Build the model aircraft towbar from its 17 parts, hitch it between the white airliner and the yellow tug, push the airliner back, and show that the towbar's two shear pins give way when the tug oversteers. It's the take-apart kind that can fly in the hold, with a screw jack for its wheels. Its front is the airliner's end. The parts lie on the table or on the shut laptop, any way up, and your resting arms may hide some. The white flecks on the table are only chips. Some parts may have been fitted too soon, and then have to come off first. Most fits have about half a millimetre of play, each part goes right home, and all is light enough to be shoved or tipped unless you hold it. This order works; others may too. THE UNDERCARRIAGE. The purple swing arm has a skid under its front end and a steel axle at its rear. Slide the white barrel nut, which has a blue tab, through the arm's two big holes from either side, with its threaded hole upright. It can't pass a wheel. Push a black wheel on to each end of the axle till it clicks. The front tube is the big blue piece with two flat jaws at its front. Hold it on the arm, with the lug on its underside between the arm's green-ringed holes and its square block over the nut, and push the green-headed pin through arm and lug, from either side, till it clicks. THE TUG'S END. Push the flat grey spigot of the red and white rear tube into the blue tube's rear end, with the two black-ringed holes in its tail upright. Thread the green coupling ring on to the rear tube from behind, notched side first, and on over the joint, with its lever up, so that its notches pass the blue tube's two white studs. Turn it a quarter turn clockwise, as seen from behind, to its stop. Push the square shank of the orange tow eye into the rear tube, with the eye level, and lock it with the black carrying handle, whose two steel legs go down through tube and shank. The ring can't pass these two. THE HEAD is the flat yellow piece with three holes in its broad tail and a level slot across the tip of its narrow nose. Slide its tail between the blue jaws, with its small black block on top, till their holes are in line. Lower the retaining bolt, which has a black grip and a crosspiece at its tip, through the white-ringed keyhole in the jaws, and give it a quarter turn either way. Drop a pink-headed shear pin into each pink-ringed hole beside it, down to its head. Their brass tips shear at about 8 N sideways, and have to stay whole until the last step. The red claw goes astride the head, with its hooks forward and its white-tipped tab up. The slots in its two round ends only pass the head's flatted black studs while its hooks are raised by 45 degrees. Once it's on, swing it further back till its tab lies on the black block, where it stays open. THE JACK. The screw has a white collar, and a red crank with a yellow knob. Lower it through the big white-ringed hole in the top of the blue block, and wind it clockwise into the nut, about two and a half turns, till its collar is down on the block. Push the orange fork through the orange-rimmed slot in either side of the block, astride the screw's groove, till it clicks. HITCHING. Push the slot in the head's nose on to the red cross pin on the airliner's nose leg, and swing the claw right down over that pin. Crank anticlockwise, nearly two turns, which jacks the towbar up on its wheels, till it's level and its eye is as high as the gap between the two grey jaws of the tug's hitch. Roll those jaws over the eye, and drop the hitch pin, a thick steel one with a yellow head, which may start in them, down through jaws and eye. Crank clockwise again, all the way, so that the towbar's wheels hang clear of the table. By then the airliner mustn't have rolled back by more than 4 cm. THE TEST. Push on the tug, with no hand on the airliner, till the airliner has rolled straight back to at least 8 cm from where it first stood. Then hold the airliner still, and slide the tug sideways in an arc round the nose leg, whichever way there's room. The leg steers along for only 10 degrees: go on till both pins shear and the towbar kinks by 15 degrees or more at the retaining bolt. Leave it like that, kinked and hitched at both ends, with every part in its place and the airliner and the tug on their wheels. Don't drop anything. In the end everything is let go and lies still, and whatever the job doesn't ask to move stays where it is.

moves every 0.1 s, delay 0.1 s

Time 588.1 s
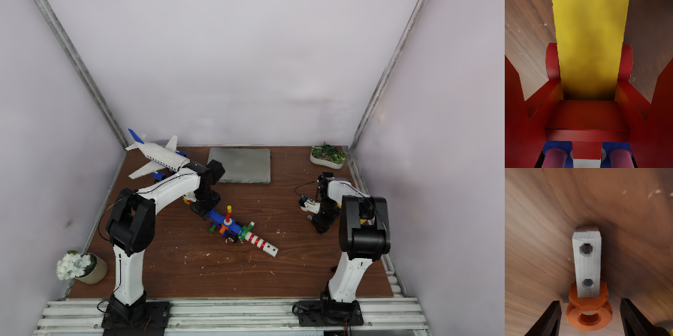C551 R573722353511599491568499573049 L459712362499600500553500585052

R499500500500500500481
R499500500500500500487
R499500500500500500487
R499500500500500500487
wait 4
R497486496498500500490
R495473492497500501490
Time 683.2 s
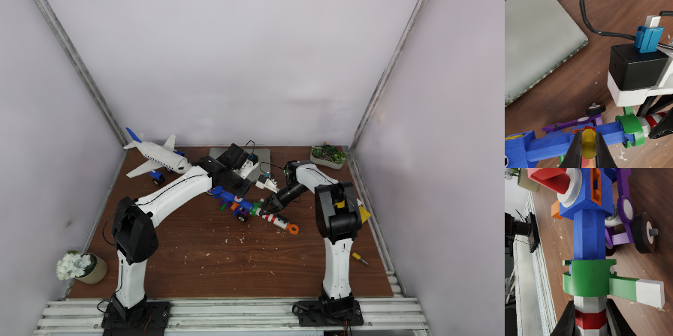C551 R510702358425560472534571562028 L494686376534586537576499435014

L494500503
L495500502
L495500501
L496500501
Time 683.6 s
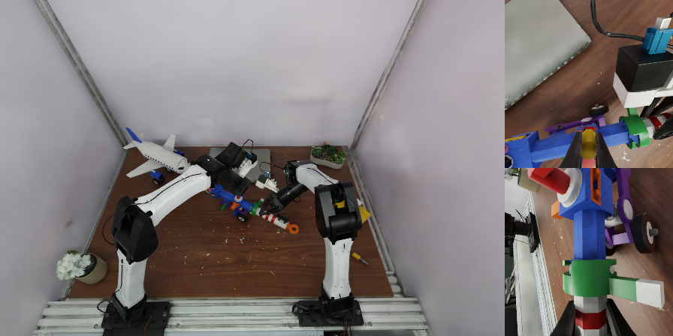C551 R510702358425560472534571562028 L493686377534586538576499435014

L497500500
L497500500
L497501500
L498501499
L498501499
L498501499
L498501499
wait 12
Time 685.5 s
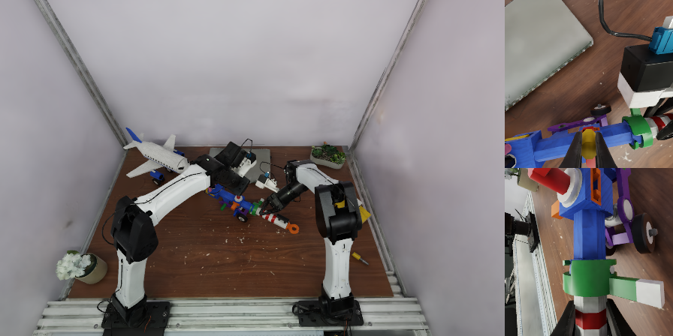C551 R510702358425561472534571562028 L493686377533586538576499435014

hold
R500500500500500500518
R500500500500500500518
R500501500500501500514
R500503500 L501500498
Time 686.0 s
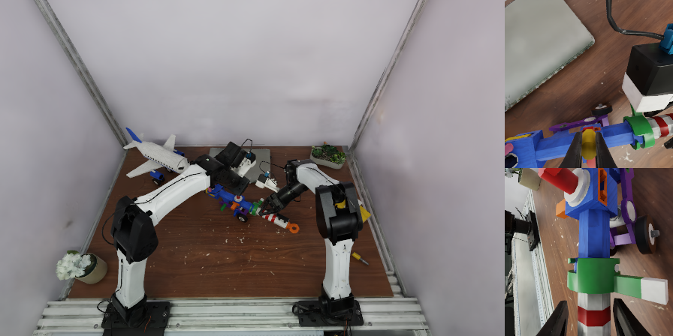C551 R511701358425561472533569564044 L493686377533586538576500436014

R500505500498502499500 L501500498
R500506501498502499500 L501500498
R514497501496501497500 L501500498
R528488500494500496500 L501500498
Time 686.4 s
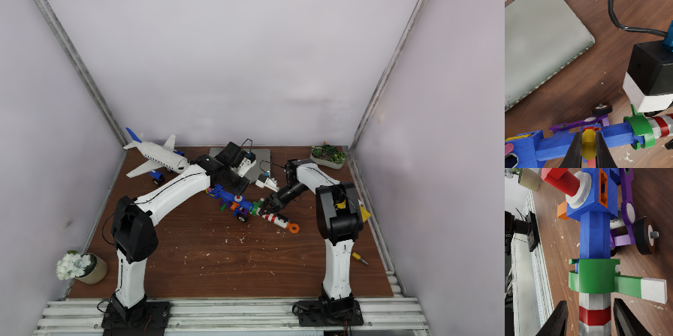C551 R510700358425561473533569564044 L492686377532586538576500436014

R538484505498500493500 L501500498
R546487510501501489500 L501500498
R545493508501500487500
R545496507503499485500 L501500498
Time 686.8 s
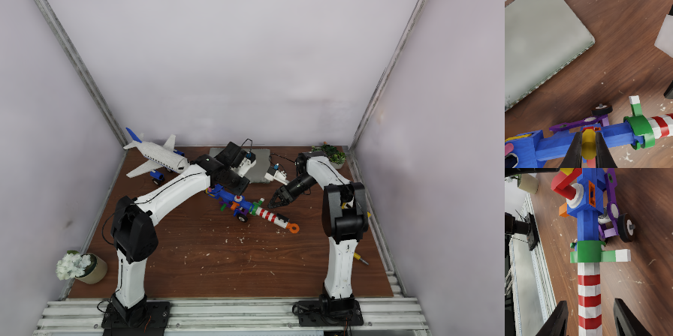C551 R522693363428565477539565565044 L492686377532586538576500436014

R546498508504500484500
R549500509505501483500
R537501506503500486500
R538501506504500486500
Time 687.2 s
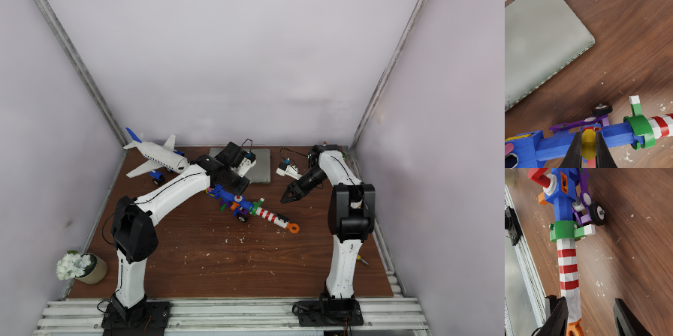C551 R533692367435574483547557567044 L492686377532586538576500436014

R542502506504500485500
R548502507505501484500
R540501506504501487500
R541501504504501486510
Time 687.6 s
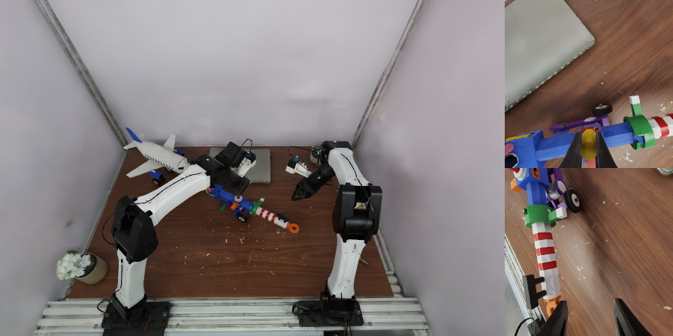C551 R544692370444582488555548568044 L492686377532586538576500436014

R543500503504501485510
R549499504504502483505
R539498503504501486500
R541497501503501486506
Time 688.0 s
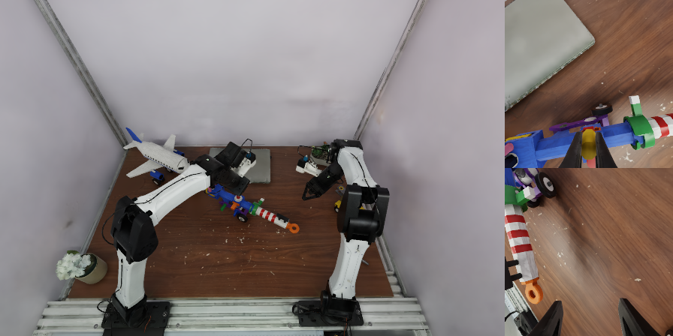C551 R557693372454589494563538568053 L492686377532586538576500436014

R544497500503501485506
R550496501503502483500
R541496500502502486500
R542496498502502486505
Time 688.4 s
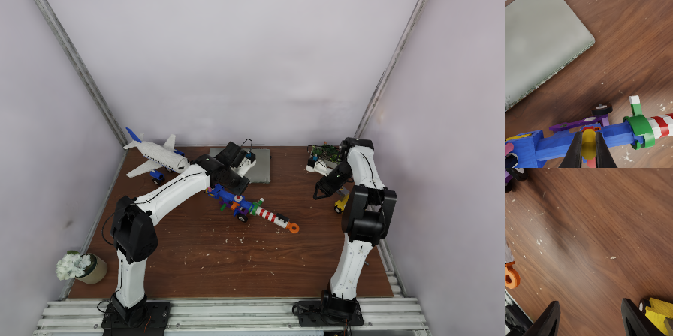C551 R568692373464593497569528567059 L492686377532586538576500436014

R544496497502502485505
R551495498503503483500
R542495499503502485500
R544496499503502485506
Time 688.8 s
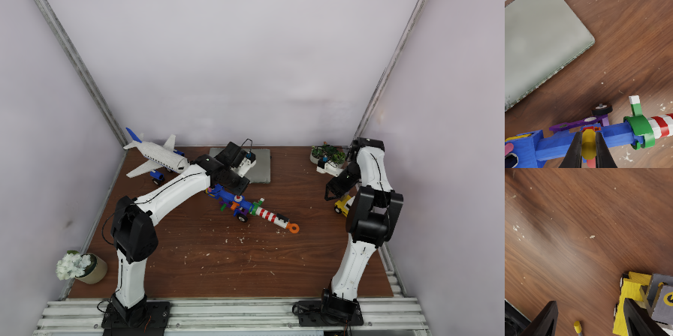C551 R578692371473596499573521565063 L492686377532586538576500436014

R545498499502502484506
R547499499502502483500
R544499499502503485500
R538499497502502487500
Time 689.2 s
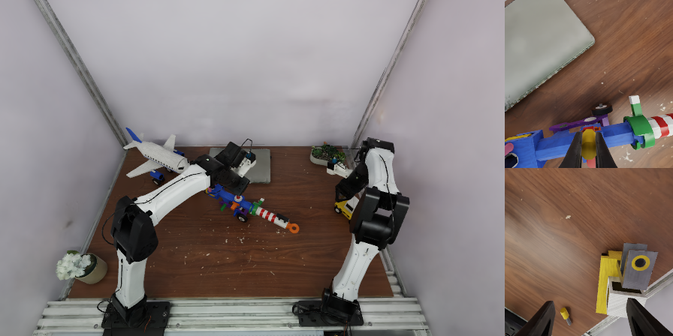C551 R588693371484599500577512562068 L492686377532586538576500436014

R532500496501502489500
R528501494500502490500
R525502493499502491500
R522504493499501492500
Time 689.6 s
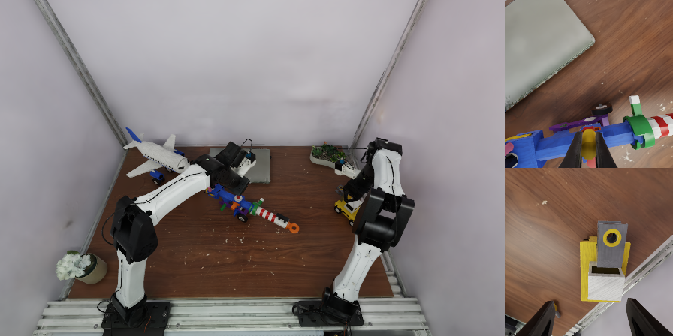C551 R597693370492600502580505560068 L492686377532586538576500436014

R519503494499501493500
R518503494499501494500
R518502494499501494500
R518502493499501494500
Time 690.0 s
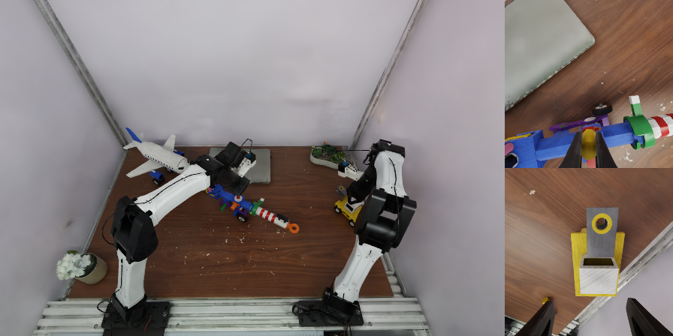C551 R600693369495600502580503559068 L492686377532586538576500436014

R516502494499501494500
R512501495499501495500
R510501497499500496500
R509500497499500496500
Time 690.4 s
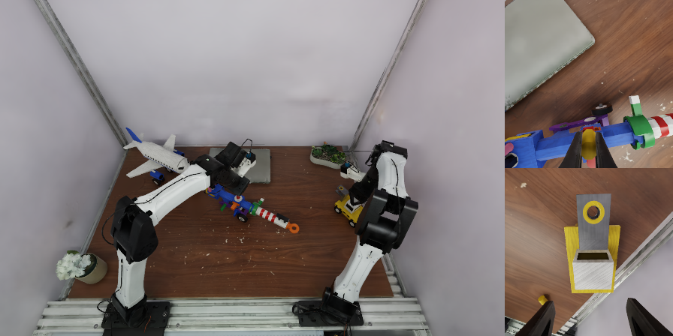C551 R602694368497600502581501559068 L492686377532586538576500436014

R509500496499500496500
R509500496499501496500
R507500497499501497500
R505500498
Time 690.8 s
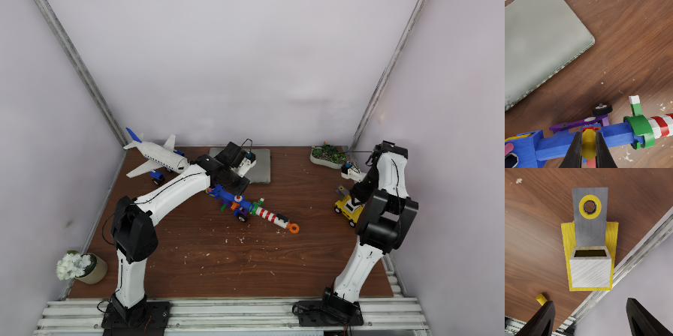C551 R603694368499600502581500558068 L492686377532586538576500436014

R502500499
hold
hold
hold
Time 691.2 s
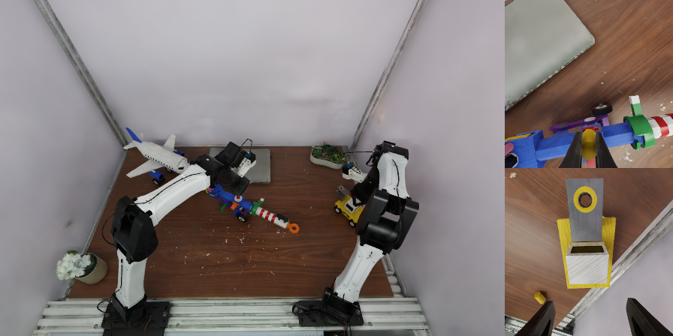C551 R604694367500600501581499558068 L492686377532586538576500436014

hold
R499509504501499500500
R499516506502499499500
R499517507
R500515507
R501512507
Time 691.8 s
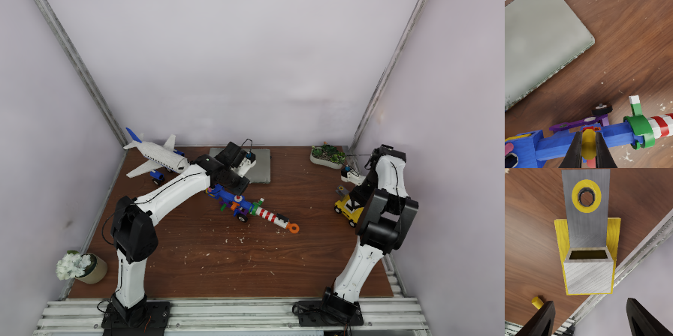C551 R604698367501600501581499558068 L492686377532586538576500436014

R499513504
R498512503
R499507503
R498505503501500500500
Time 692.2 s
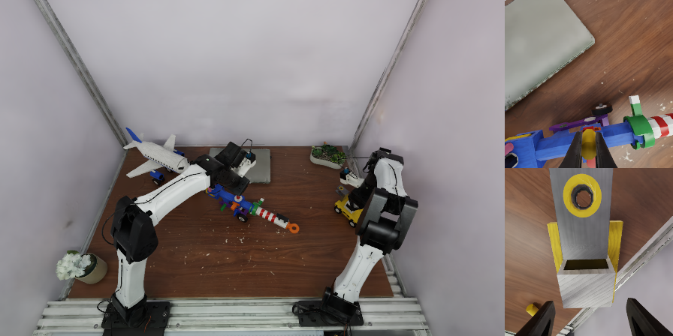C551 R604702367501600502581499558068 L492686377532586538576500436014

R497506501500500500500
R496508499499500501500
R496507499
R497504501
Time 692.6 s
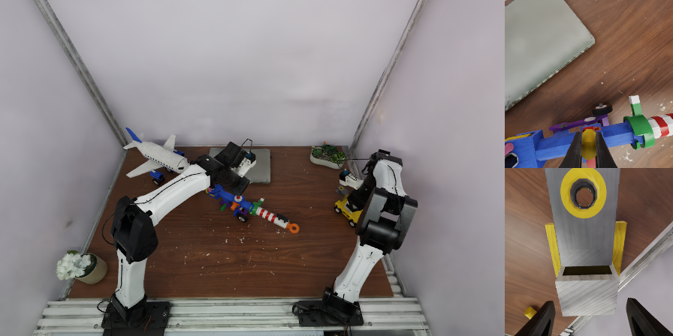C551 R604704367500600501581499558068 L492686377532586538576500436014

R498502502
R498501502
R497501502
R497501501
R497501501
R498501501499500501463
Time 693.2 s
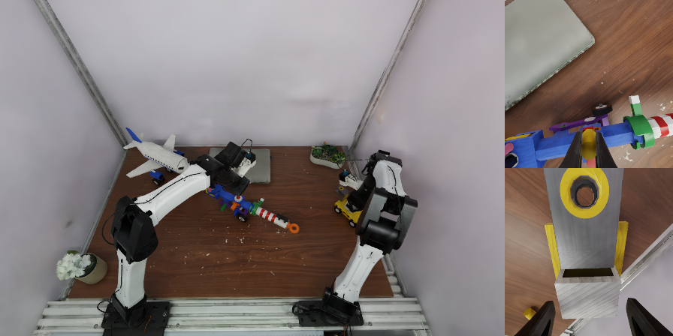C551 R604704367501600501581499558068 L492686377532586538576500436014

R497501501499499501463
R498501501499500501481
R499501501500500500487
R499501501500500500487
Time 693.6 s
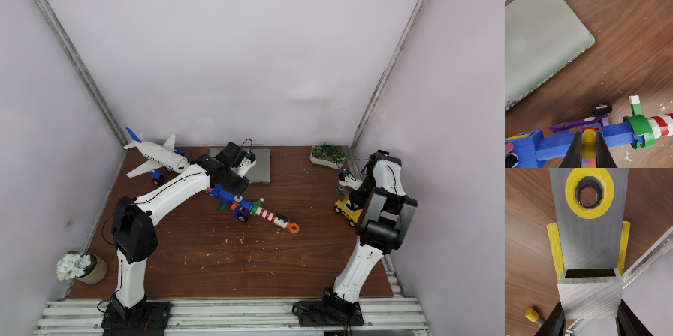C551 R603704367500600501581499558046 L492686377532586538576500436014

R500501501500500500487
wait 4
R494487495499498501490
R487473490498497501490
R475470483499493501490
R466468479501491500490
R467469480504491499490
R467471475504490499490
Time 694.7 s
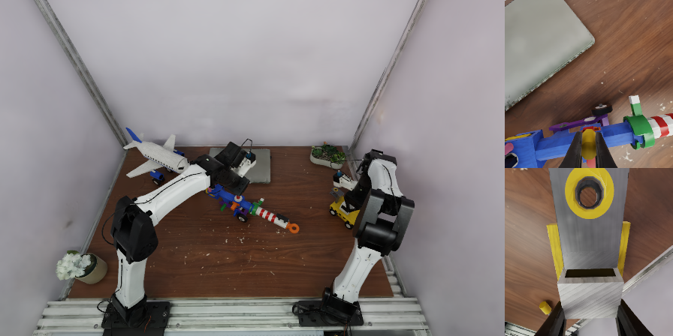C551 R596701363499600497578502563046 L492686377532586538576500436014

R469477472504490499490
R470482472503490499490
R471485470504489499490
R472486471504489499490
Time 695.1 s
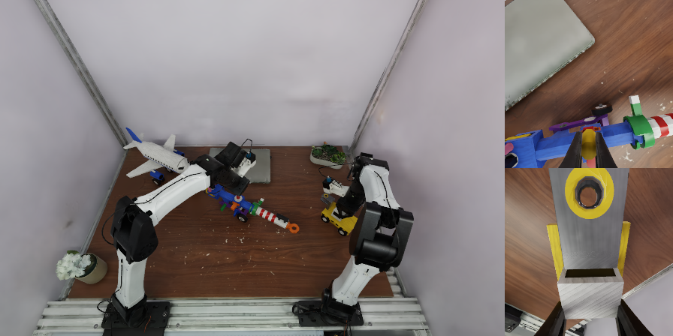C551 R584697353499600497570502571046 L492686377532586538576500436014

R474488471504490499490
R475490470504490500490
R476494468504489500490
R477496468504489500490
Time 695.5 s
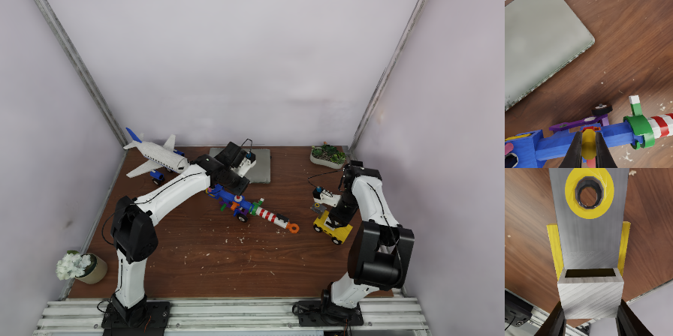C551 R576696343499600498563502578046 L492686377532586538576500436014

R478499469505489500490
R481500474505490500490
R484501477505491500490
R488501483505492500490
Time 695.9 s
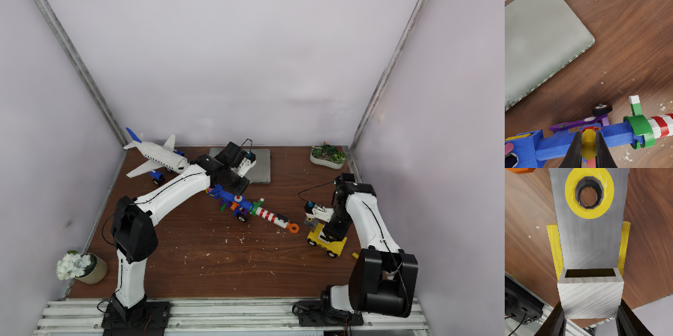C551 R569697333500600499555501583046 L492686377532586538576500436014

R493504490504495500490
R496506494504496500490
R497507498503497500490
R498506499504498500490
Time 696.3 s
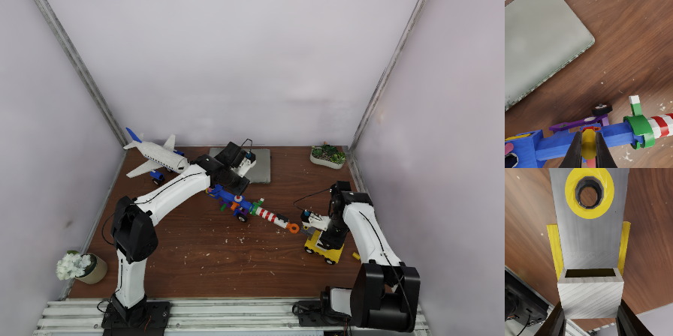C551 R567701328500600498551501586046 L492686377532586538576500436014

R498504500504498500490
R499503500504498500490
R499503499503498500490
R499503499503498500490
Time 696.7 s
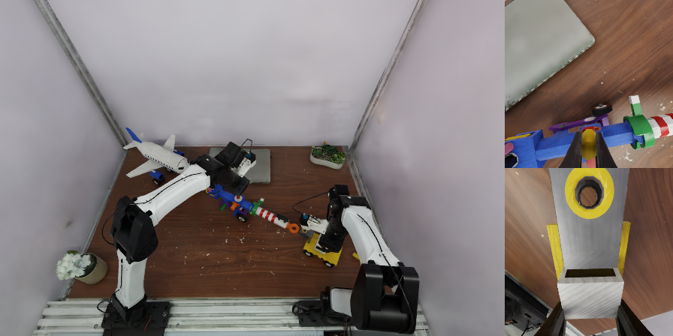C551 R567703327500600499551501586046 L492686377532586538576500436014

R499501500503498500490
R499498501503498500490
R499498501503499500490
R500498501503499500490
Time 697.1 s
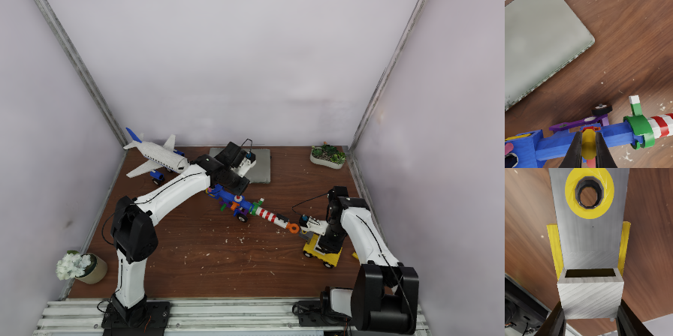C551 R566704327500600499550501586046 L492686377532586538576500436014

R500498500
R500497500
R500497500
R500498501
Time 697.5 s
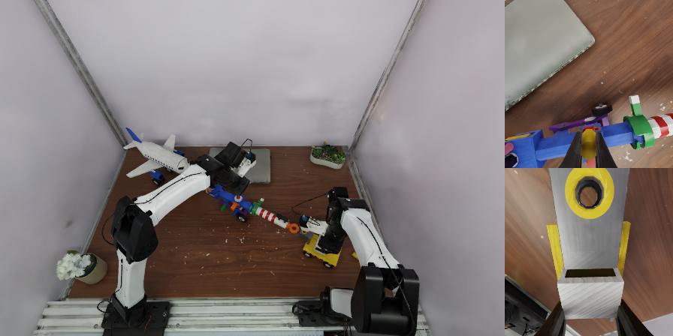C551 R566704327500600500550500587046 L492686377532586538576500436014

hold
hold
hold
R498501502
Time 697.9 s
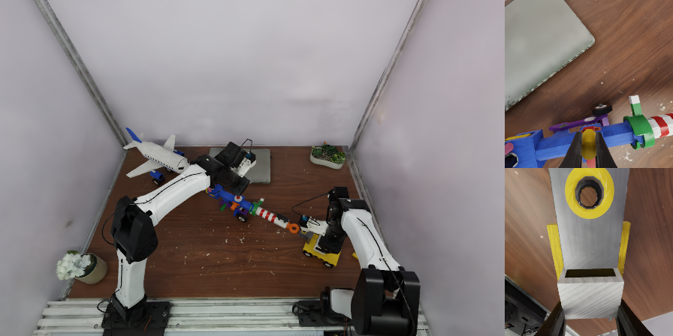C551 R566703327500600501549499587046 L492686377532586538576500436014

R497503503
R497503503
R498503502
R499502501
R499502501
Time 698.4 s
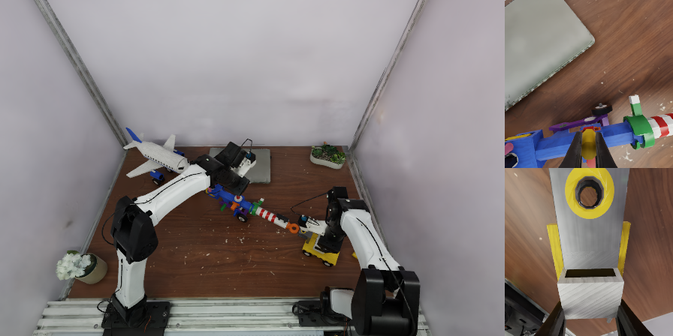C551 R566704328500600502548498588046 L492686377532586538576500436014

R499502501
R499502501
R499502500
R499502500
hold
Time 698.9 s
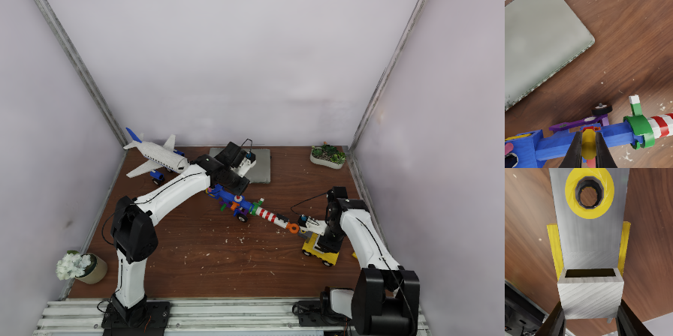C551 R566704328500600502549498587046 L492686377532586538576500436014

R497501501
R495500503
R495500503
R494500504
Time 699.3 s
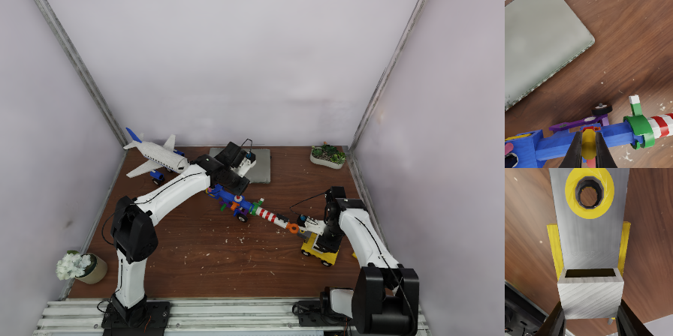C551 R565704328500600502549499587046 L492686377532586538576500436014

R494500504
R494500504
R494500504
R493500505
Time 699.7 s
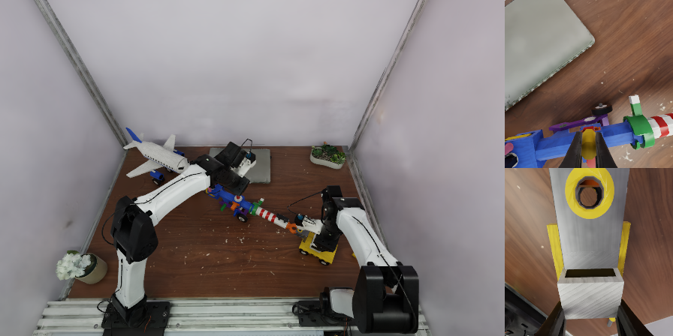C551 R563704329500600502549498587046 L492686377532587538576500436014

R495500504
R494500504499501501490
R494500505
R494499505
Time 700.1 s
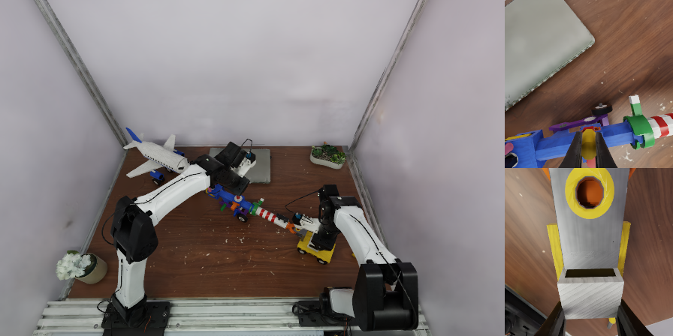C551 R561704330500600502549499587046 L492686377532587538576500436014

R493499505
R493499505
R494499504
R496499503
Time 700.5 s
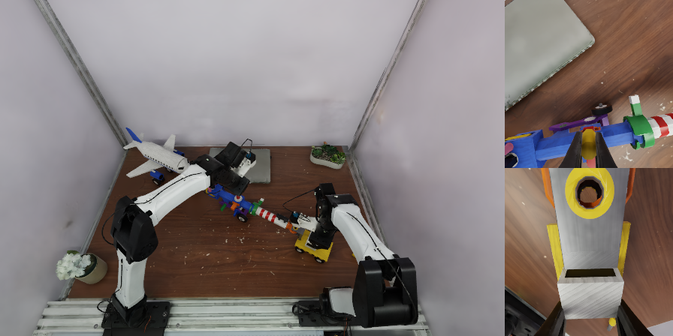C551 R559704331500600501549499587046 L492686377532587538576500436014

R498499502
R499499502
hold
hold
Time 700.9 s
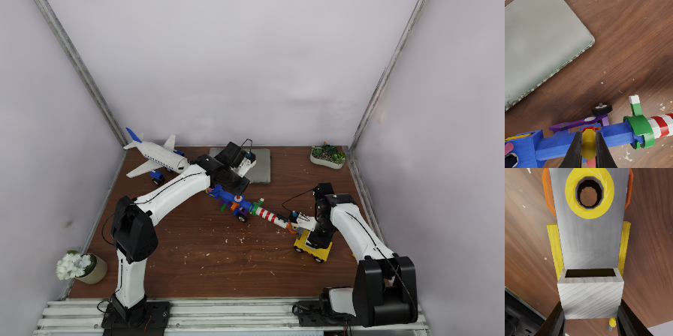C551 R559704331500600501549499587046 L492686377532587538576500436014

hold
hold
hold
hold
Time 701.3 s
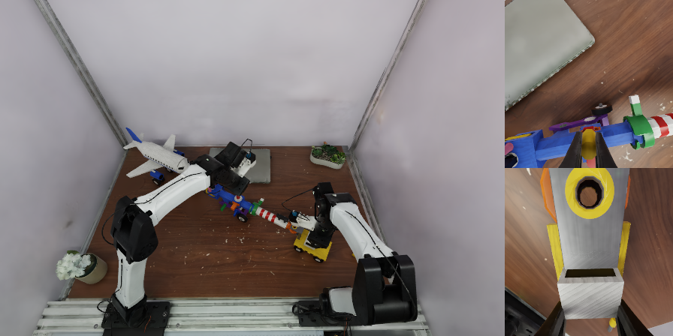C551 R558704332499600501550500587046 L492686377532587538576500436014

hold
R500500500500500500518
R500500500500500500518
R500500500500500500513
R501501498
